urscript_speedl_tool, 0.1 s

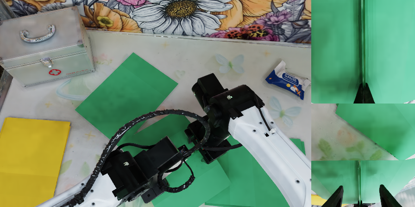R 110 664 154, -20 97 -15, 53 -2 -85, 55. L -8 681 85, 20 97 11, 52 0 -86, 2. Camera 772, 0 92 40, 100 0 0

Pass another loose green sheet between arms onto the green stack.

speedl(in_tool([0.006, -0.002, 0.025, 0.00, 0.00, 0.00]), a=5) # right
rq_move(107) # right
speedl(in_tool([0.000, 0.000, 0.000, 0.00, 0.00, 0.00]), a=5) # left
rq_move(255) # left
